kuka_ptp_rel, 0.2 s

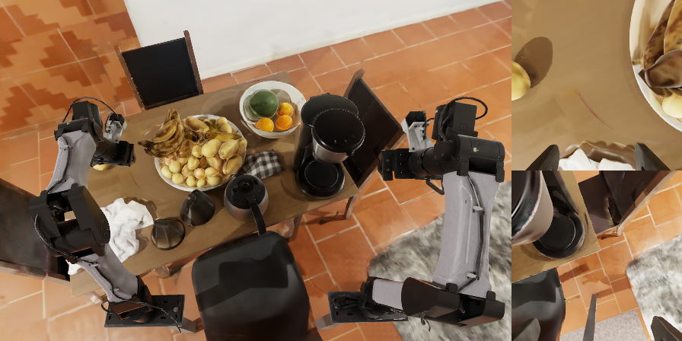R joints -13 77 99 -85 -6 -11, 274 -351 303, 45 2 -89, 1 -100 -2, 92. L joints 16 107 94 -58 8 20, 416 405 138, 33 -4 -94, -10 -100 1, 62. Camera -103 4 934, 51 -1 -86, -2 -100 0

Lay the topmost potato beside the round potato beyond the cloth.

L: PTP_REL {A1 -2.06, A2 -1.66, A3 -0.34, A4 -1.14, A5 0.23, A6 0.71}
L: GRIP(61.8)
